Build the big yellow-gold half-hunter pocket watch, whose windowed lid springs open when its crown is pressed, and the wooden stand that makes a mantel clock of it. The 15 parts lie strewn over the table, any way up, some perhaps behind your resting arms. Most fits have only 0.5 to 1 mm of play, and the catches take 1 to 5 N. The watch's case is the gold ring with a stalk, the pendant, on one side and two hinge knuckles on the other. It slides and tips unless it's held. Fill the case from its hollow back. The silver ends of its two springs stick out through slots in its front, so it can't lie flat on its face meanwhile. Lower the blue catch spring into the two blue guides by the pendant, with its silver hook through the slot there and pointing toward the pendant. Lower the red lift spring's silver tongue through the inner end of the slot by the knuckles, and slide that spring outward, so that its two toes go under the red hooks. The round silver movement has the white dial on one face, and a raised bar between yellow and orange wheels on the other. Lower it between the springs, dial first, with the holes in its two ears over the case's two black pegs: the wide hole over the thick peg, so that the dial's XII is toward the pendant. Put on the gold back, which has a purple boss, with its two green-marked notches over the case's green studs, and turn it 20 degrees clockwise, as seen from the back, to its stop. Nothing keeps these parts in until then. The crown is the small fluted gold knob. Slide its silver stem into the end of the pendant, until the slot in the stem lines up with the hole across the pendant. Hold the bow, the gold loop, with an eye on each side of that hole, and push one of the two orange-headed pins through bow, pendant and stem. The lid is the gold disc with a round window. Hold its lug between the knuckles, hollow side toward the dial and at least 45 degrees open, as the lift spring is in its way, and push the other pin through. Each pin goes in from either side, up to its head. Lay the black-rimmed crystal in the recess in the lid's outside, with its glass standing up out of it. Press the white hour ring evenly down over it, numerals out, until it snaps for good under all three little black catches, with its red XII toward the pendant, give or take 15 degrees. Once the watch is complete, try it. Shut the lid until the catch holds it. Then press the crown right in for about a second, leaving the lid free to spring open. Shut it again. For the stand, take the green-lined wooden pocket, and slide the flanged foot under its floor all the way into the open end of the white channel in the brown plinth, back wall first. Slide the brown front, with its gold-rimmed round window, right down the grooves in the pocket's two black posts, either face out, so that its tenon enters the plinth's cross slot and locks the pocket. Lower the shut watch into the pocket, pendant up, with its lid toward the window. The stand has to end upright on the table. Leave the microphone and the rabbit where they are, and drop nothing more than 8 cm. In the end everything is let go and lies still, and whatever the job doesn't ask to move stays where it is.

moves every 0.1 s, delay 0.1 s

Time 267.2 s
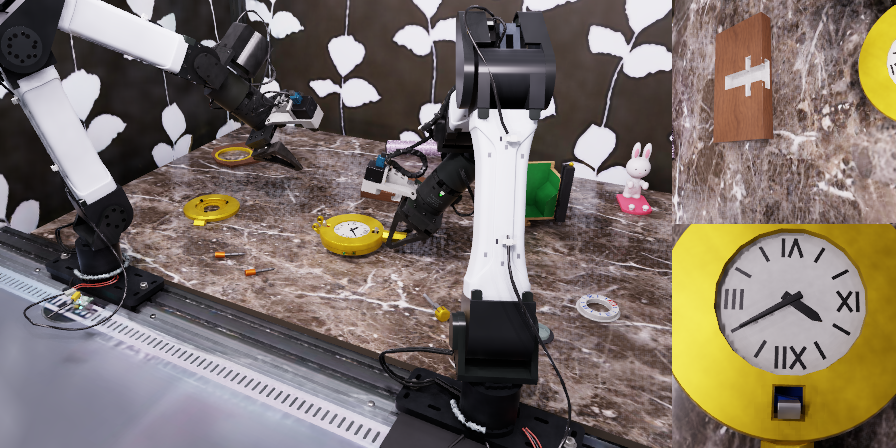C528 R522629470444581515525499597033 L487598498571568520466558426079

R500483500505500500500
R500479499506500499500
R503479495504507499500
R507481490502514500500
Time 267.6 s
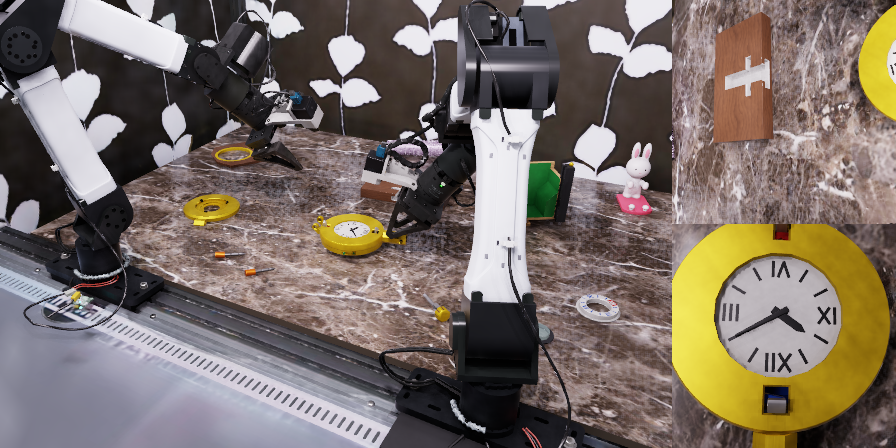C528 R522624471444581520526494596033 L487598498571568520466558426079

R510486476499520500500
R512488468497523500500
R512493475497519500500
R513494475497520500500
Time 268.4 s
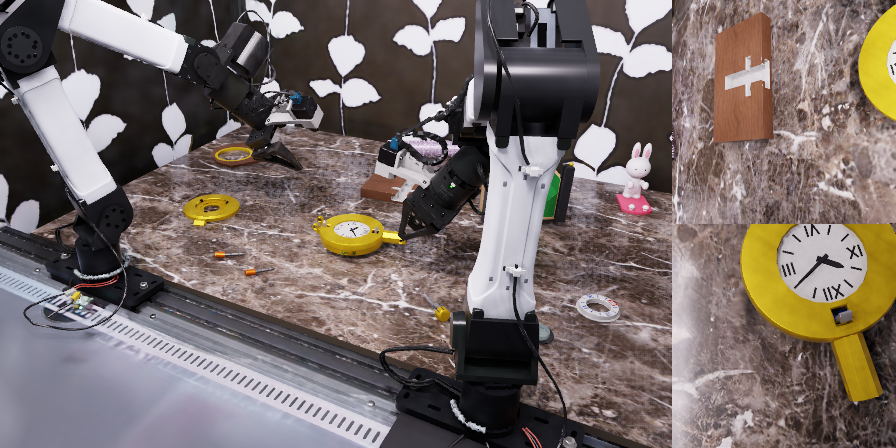C528 R527615453453582534555497583033 L487598498571568520466558426079

R514506459495525500500
R515505457495526501500
R511506472495520501500
R512510471494521501500
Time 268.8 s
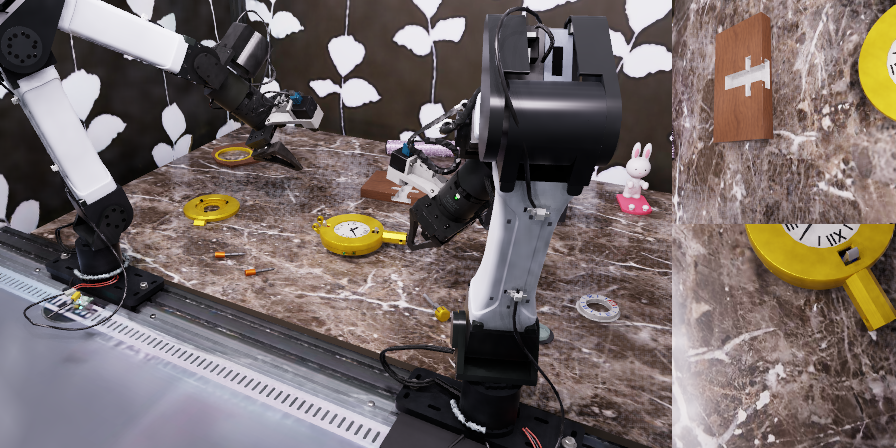C528 R530614442461582542571498570033 L487598498571568520466558426079

R512514466493522501500
R510513470494518500500
R511512470495518500500
R511514473495518500500
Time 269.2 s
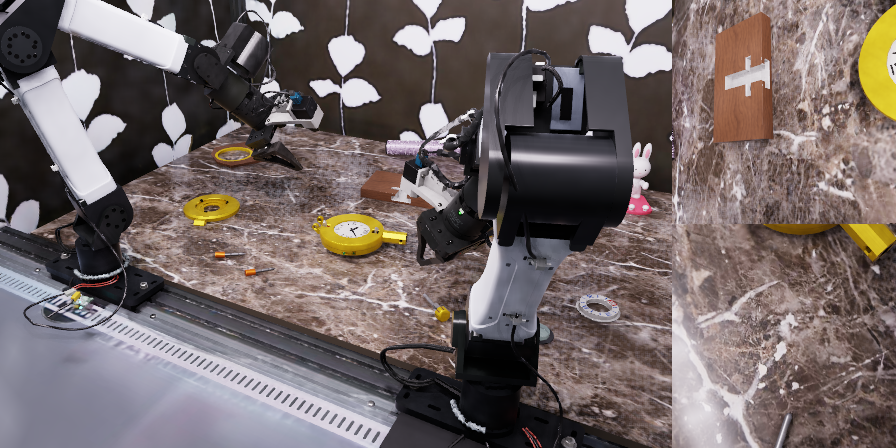C528 R533615433469584545582500557033 L487598498571568520466558426079

R510518469494518501500
R509516472496516500500
R508515478497514500500
R507515481497512500500
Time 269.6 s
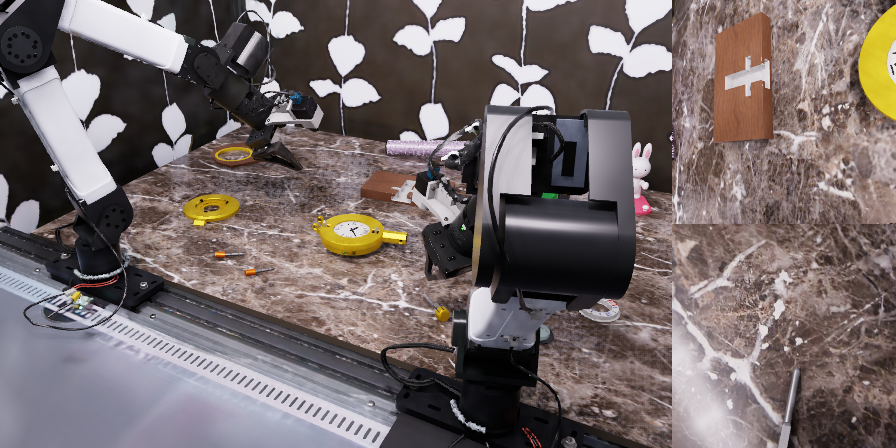C528 R535617425476584548589501545033 L487598498571568520466558426079

R507514484497511500500
R506513486498509500500
R506512488498508500500
R505512489498507500500
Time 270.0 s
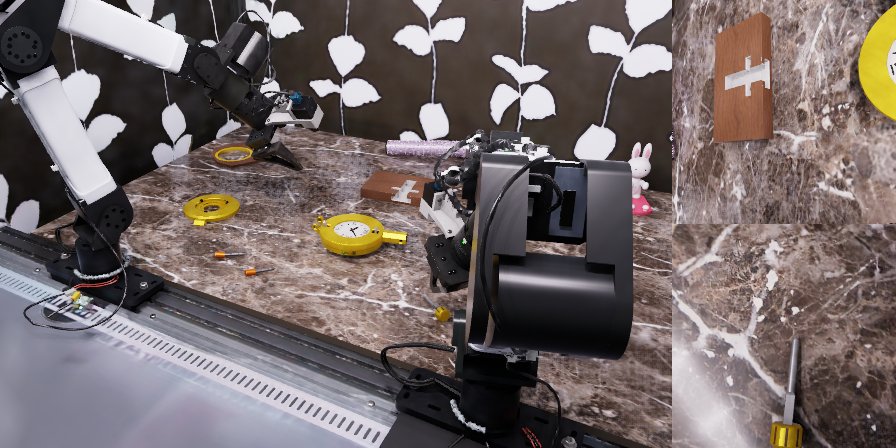C528 R536619420480584550593500537033 L487598498571568520466558426079

R505511490499507500500
R504512489499507500500
R504510492499506500500
R503509495498504500500
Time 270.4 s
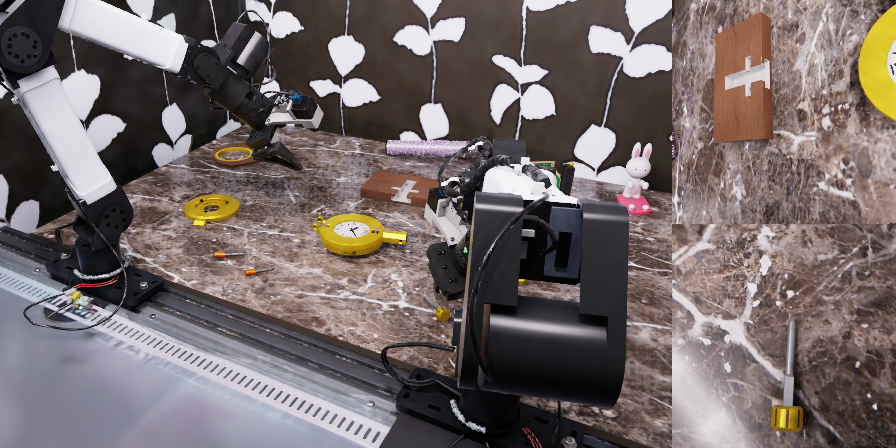C528 R537619417482584552595500533033 L487598498571568520466558426079

R503508498498503500500
R503508499498503500500
R503507499
R503507500
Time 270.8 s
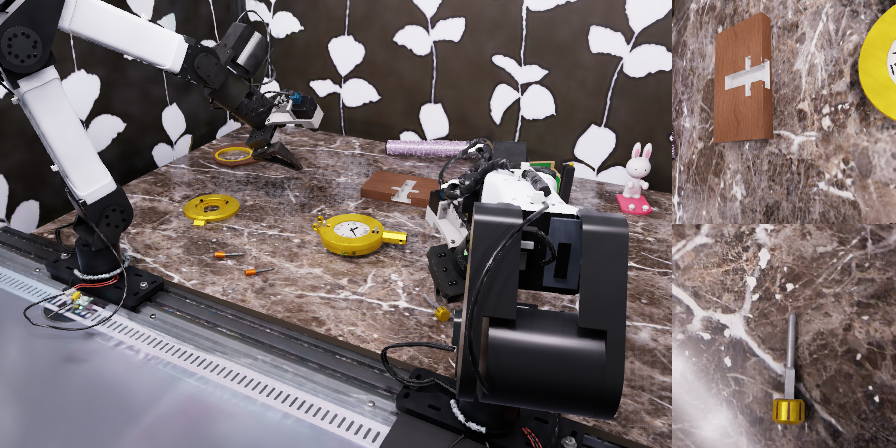C528 R537620416483584551595500531033 L487598498571568520466558426079

R502506500
R502504501
R501501503
R501499503
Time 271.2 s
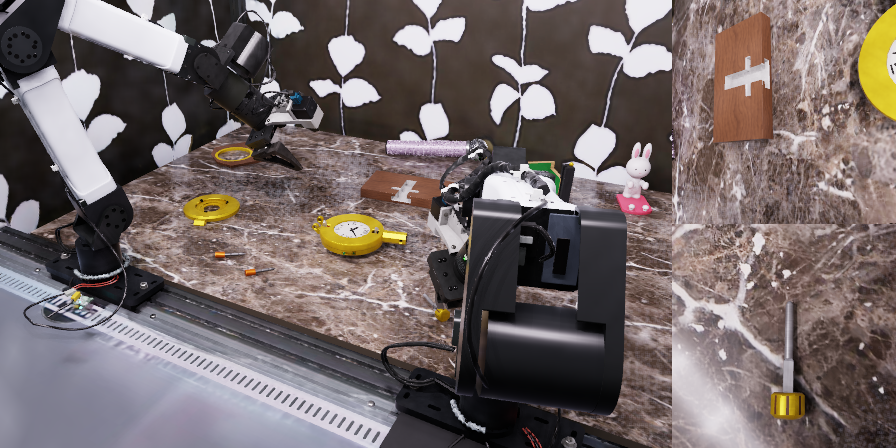C528 R538622416484585550596501529033 L487598498571568520466558426079

R500499502
hold
hold
hold
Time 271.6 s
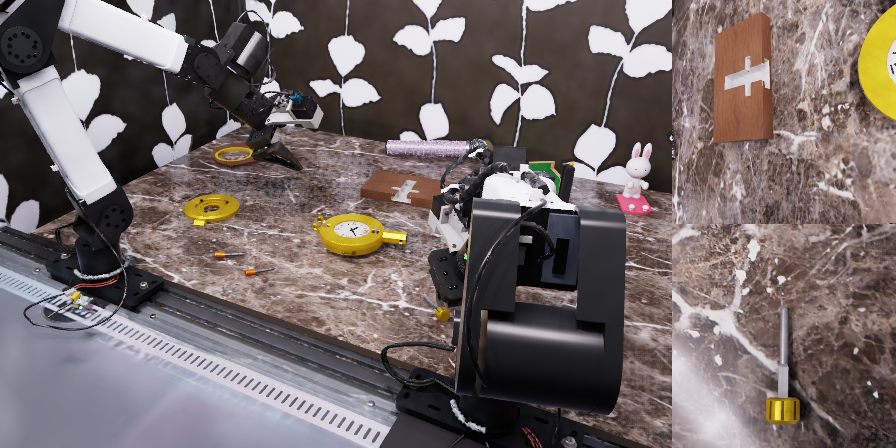C528 R538622416484585551596500529033 L487598498571568520466558426079

hold
R501500506503501500500
R502500512505502500500
R500504512504502500500
R497507510503501500500
R495509507
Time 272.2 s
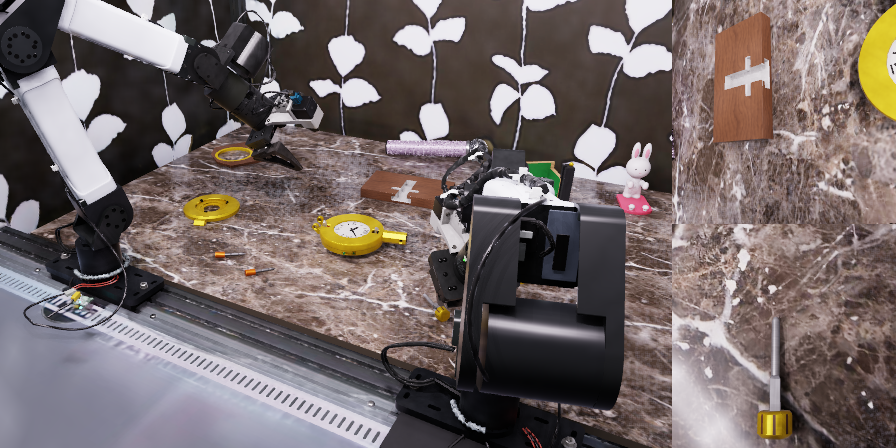C528 R538623418485584553596500527033 L487598498571568520466558426079

R496509505501499500500
R498506506
R499505507
R499505507
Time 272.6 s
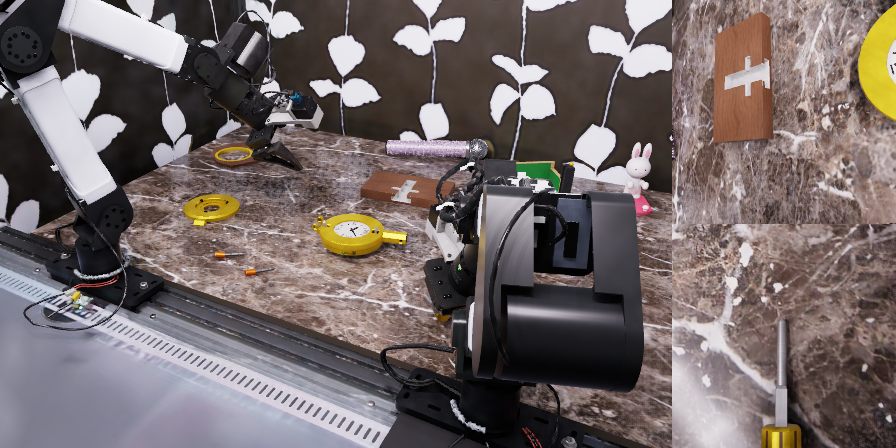C528 R537626419485584552596500527033 L487598498571568520466558426079

R498505506
R498506505
R498506503501499500500
R498507502
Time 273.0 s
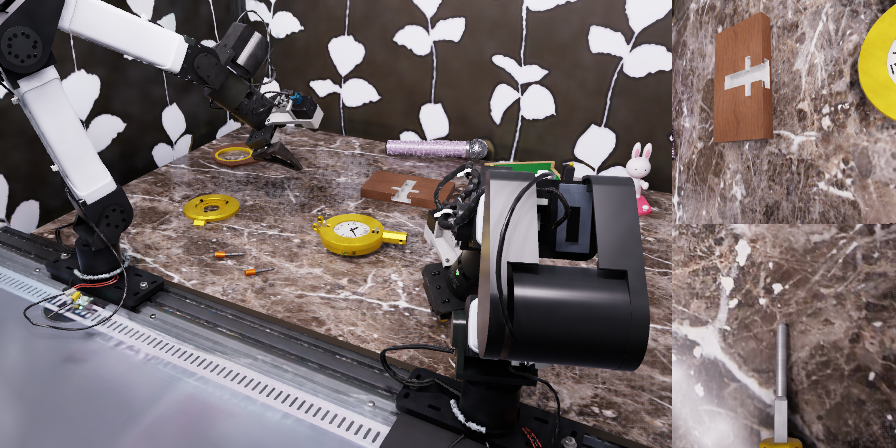C528 R537629420485584552596500527033 L487598498571568520466558426079

R498505502500499500500
R498502502
R498500503
R498499502
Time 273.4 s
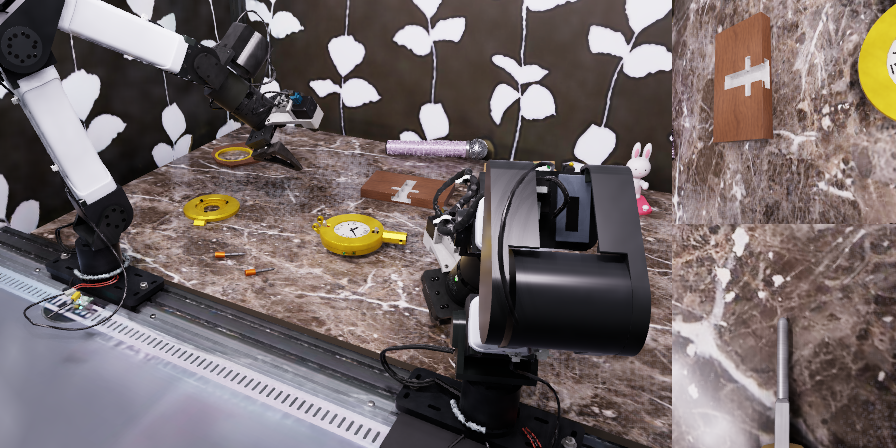C528 R537631420485584551596501527033 L487598498571568520466558426079

R499499502
hold
R499499501500499500476
R499499500500499500476
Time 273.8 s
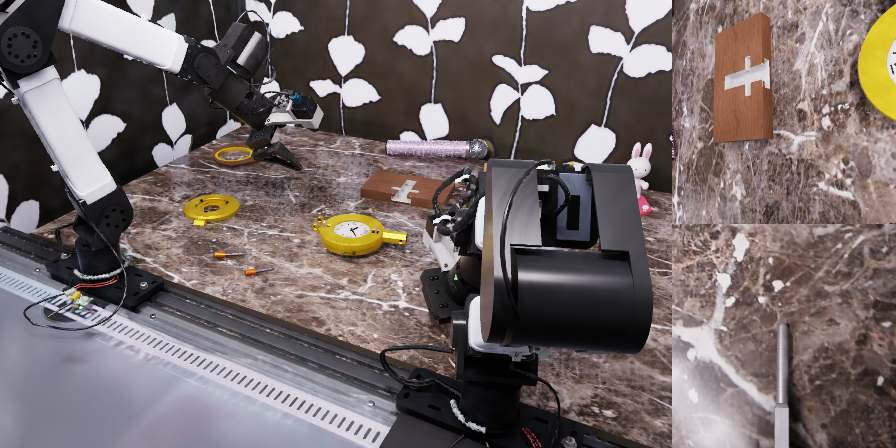C528 R537631420485584552596501528027 L487598498571568520466558426079

R499499500500499500487
R499499500500499500490
R499499500500499500490
R499499500500499500490
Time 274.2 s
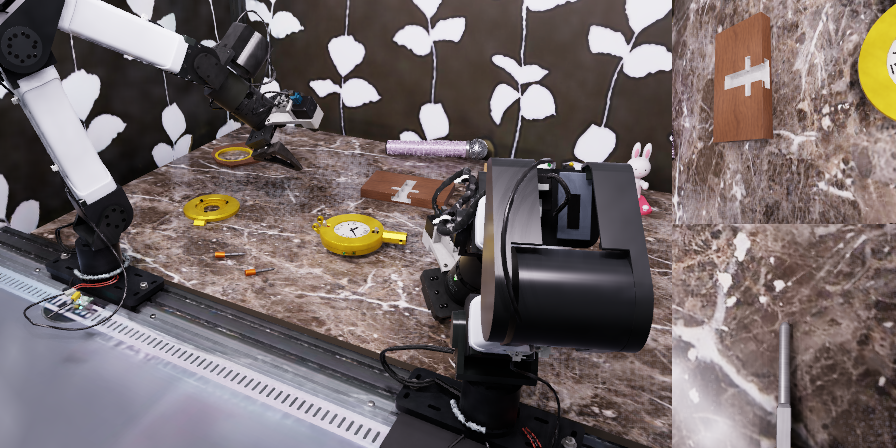C528 R536631420484584552596501528019 L487598498571568520466558426079

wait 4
R499498498 L502503493493500498472
R499497495 L503507486486500497472
R499491494502500500490 L503514480479499496486
R499486493504500500490 L503519476475499496500
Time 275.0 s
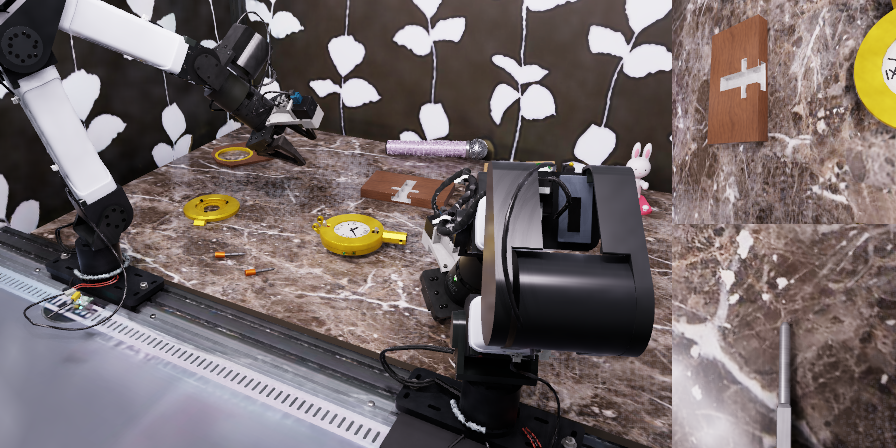C528 R536631420484584552596501528019 L488599497571568517467554423052

R498480503509495499490 L503518477476500496500
R496477513512489498490 L504513480480500496500
R494475520514484498490 L505508483483500495500
R494471526517482498490 L505506485484501495500
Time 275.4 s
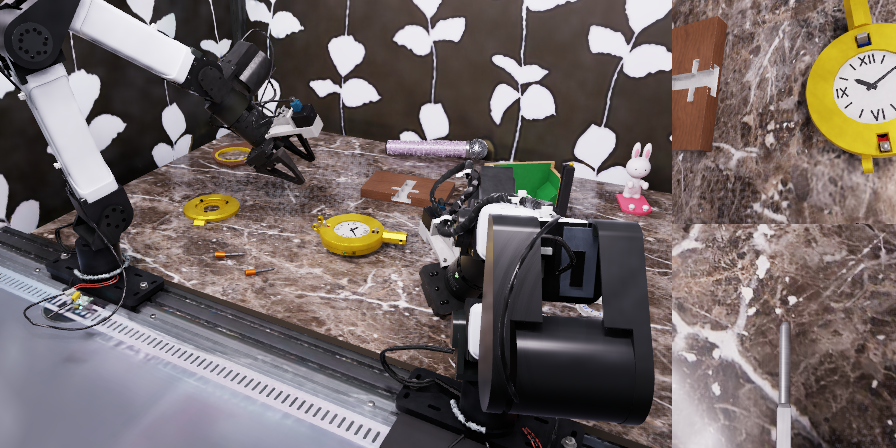C528 R535626420482580558594496534019 L487606491571570504469537412052

R501478531513481499490 L505510483481501494500
R507485533508480499490 L505514480477500494500
R509492534503479500490 L505517476475500494500
R508493534504476500490 L506516475474500493500
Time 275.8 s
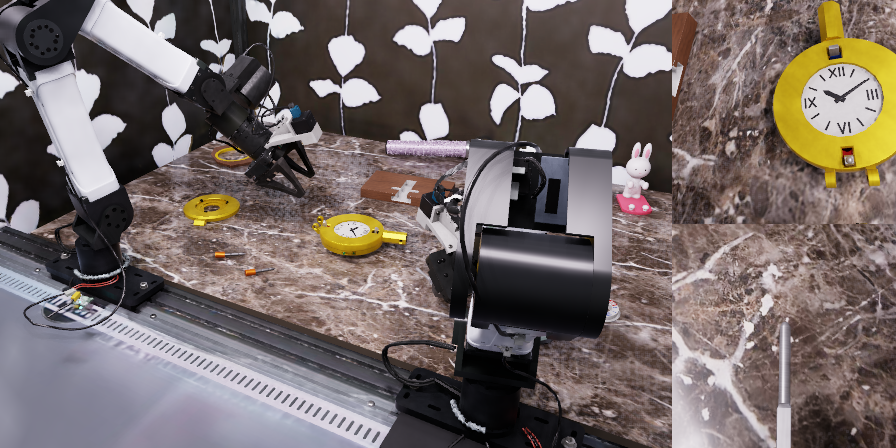C528 R537624426474579556588496547019 L487612486572569493471521407052

R506490535506474501490 L504514480479500495500
R506490534506474501490 L501513485484500498500
R505491532505474502490 L502505491491501498500
R503493527503474503490 L502499495495501497500
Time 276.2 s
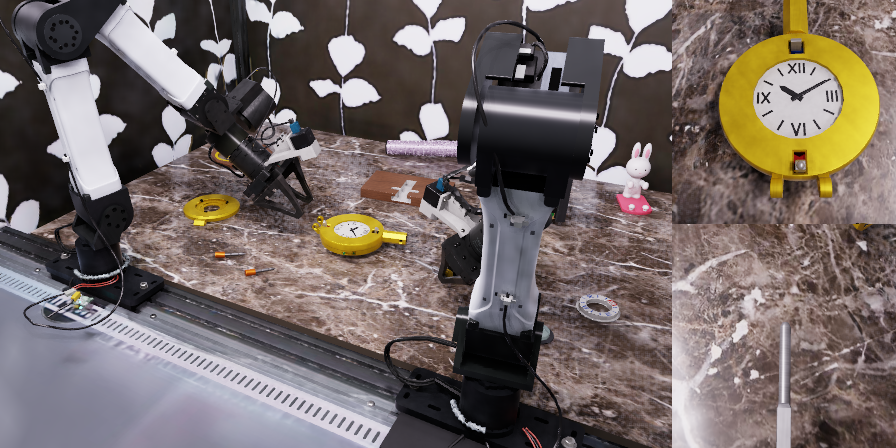C528 R540624437461580546575498566019 L486619481572567481473502404052

R503495524501475504490 L503496496497502497500
R502496521499475505490 L503496497497502497500
R502496519498475506490 L503496496497502497500
R501496517497475506490 L503496497498502497500
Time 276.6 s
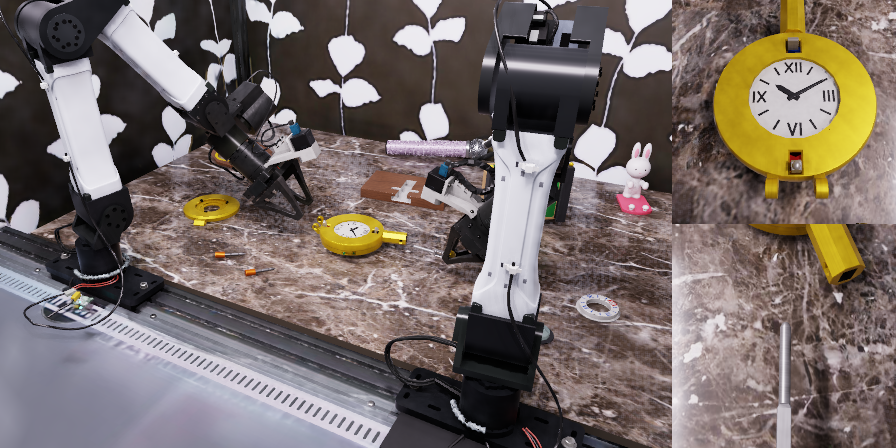C528 R543623448451579536556497583019 L486619481572566480473500404052

R501496515497479506490 L503496498498501498500
R500497511497484506490 L502497499
R498497506497488506490 L501498500
R497498502497492506490
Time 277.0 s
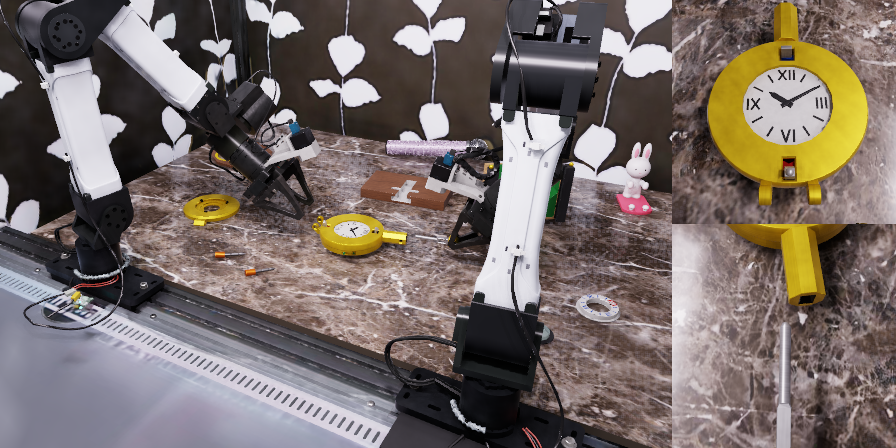C528 R546623458445579526538496592019 L487619480573564478472499404052

R497498501497494506490
R497498501496495506490
R497498501496496506490
R497499501496497505490
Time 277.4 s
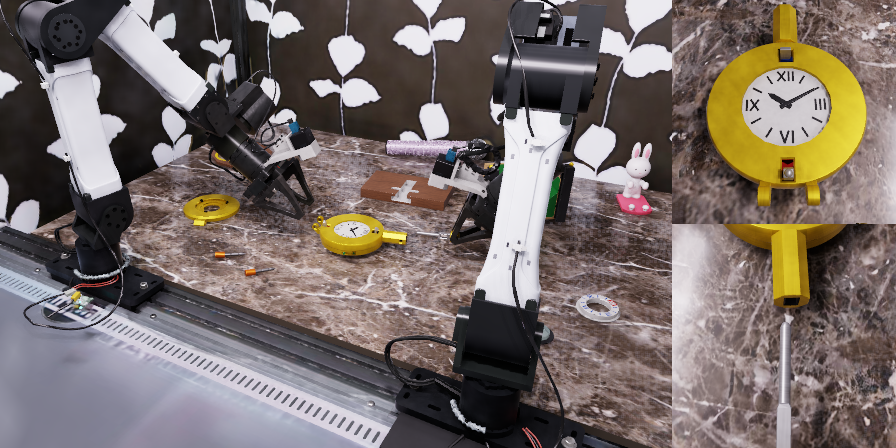C528 R547623461443579523532495595019 L487618480573564477472498404052

R496499499496497506490
R496499500496497506490
R496500498496498505490
R494500495495499506490
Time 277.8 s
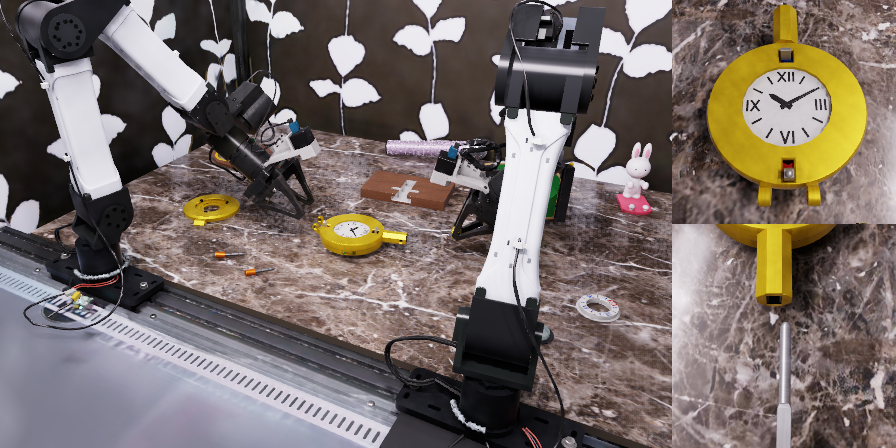C528 R548623464443579522528494596019 L487618480574564477472498404052

R493499493495499506490
R493499493495500506490
R494500493496500505490
R494500493496500505490
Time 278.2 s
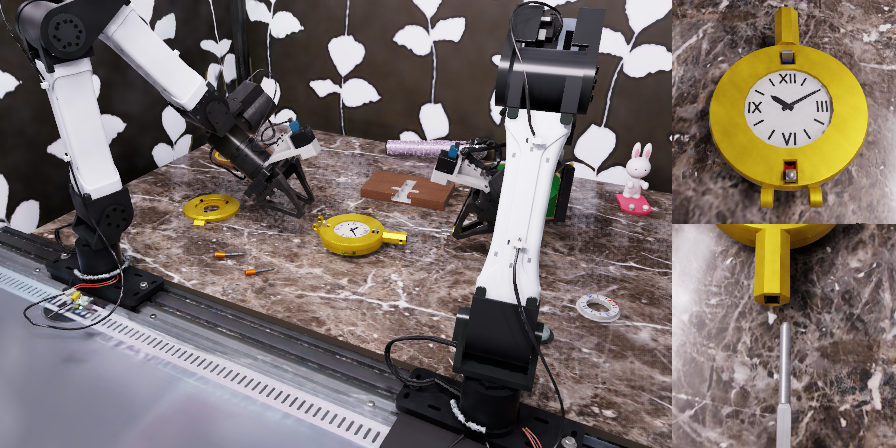C528 R548622464442579521528495596019 L487618480574564477472499404052

R494500494496500505490
R496500496497500504490
R498500498
hold
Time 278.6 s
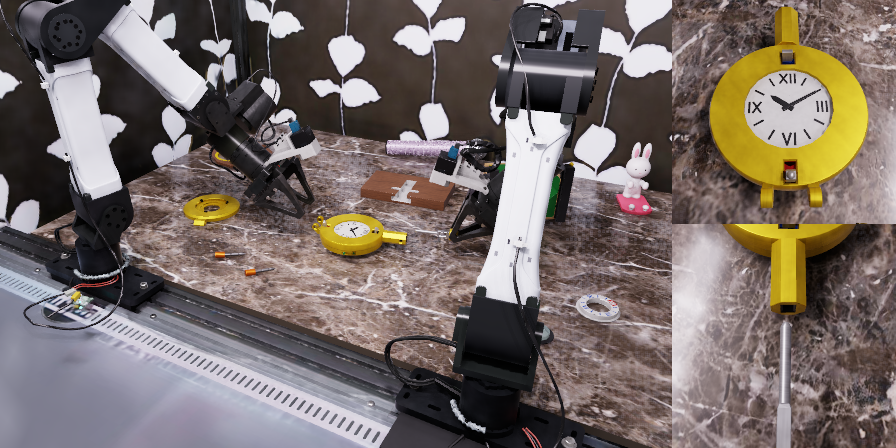C528 R547623462439577518527500596019 L487618480574564477472499404052

hold
R502499501
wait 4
L506501503502499498500
L511501505503498497500
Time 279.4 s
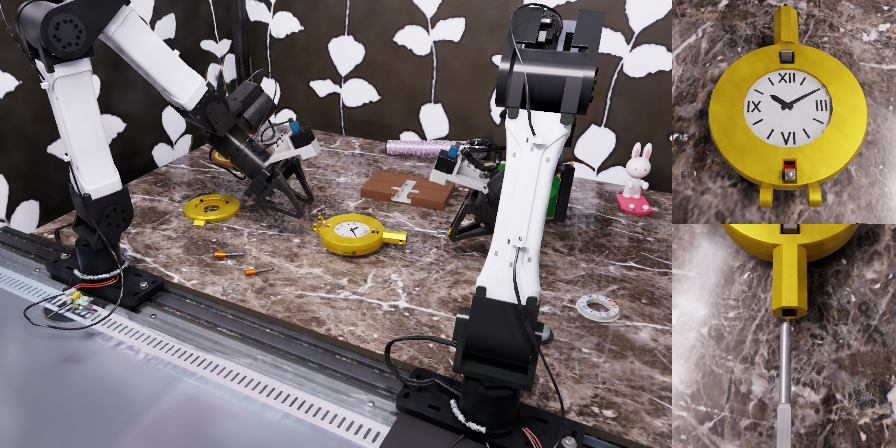C528 R547622462438577518527500596019 L487618480574564477472498404052

L514506502503499498500
L513509497
L510508495
L508508496
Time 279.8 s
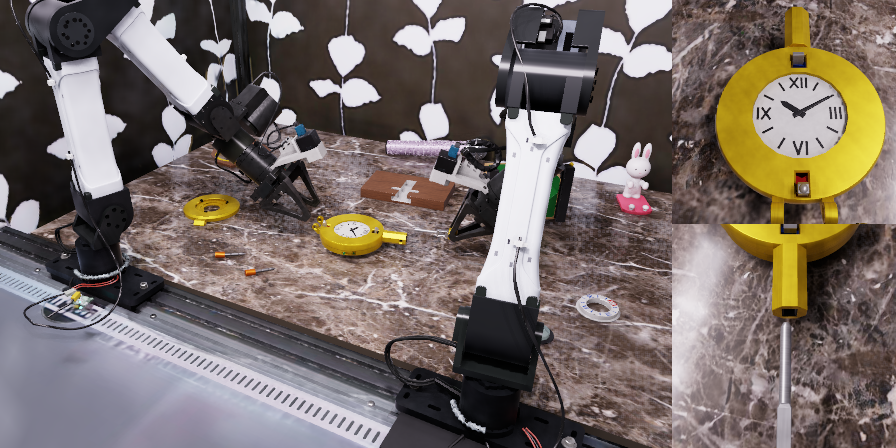C528 R547622462438577518527500596019 L490620481574564479473499404052

L505510497
L503510496
L501511494500501501500
L501511494
